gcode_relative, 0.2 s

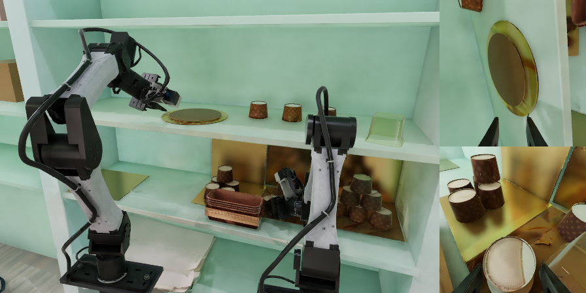R 380 -126 40, 69 64 -35, 68 -73 0, 59. L 298 199 367, 75 -35 -56, -51 24 -83, 26. Camera -522 -154 553, 92 21 -34, 23 -97 0

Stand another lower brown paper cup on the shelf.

T1 G91 G1 X-1.0 Y0.1 Z-0.8 A0.0 B0.0 C0.0 S54.0
T2 G91 G1 X0.0 Y0.0 Z0.0 A0.0 B0.0 C0.0 S27.1
